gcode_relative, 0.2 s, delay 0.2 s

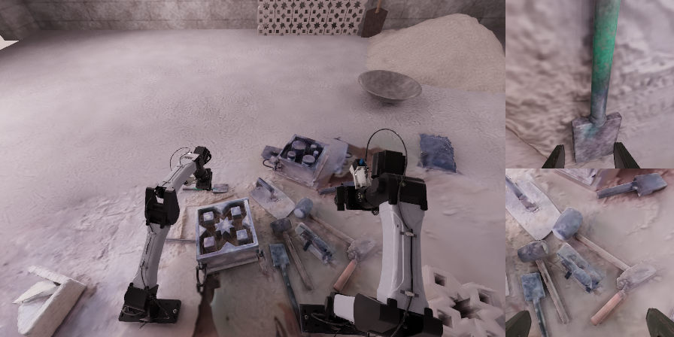R 276 -348 343, 46 3 -89, 3 -100 -2, 92. L 539 203 45, 17 -11 -98, 98 7 17, 40. Camera -101 -61 922, 66 4 -75, 4 -100 -2

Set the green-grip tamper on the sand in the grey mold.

T2 G91 G1 X3.2 Y-0.2 Z-7.3 A-0.1 B-0.5 C-0.5 S38.4
